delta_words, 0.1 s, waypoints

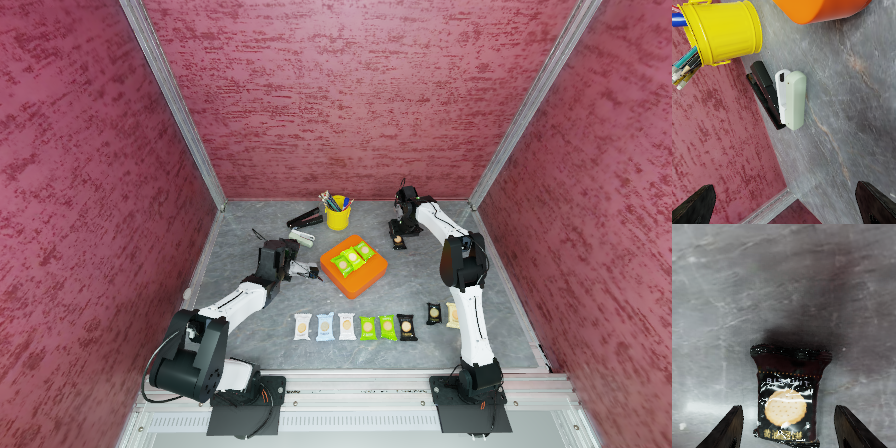R 261 854 661, -4 97 25, 99 1 13, 58. L -145 767 513, 15 55 82, -26 82 -50, 91. Camera 893, 1 77 64, 100 -1 0

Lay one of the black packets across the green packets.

R down 19 near 5 tipnear 1 ccw 1 open 1 L down 1 near 1 tipaway 0 open 1
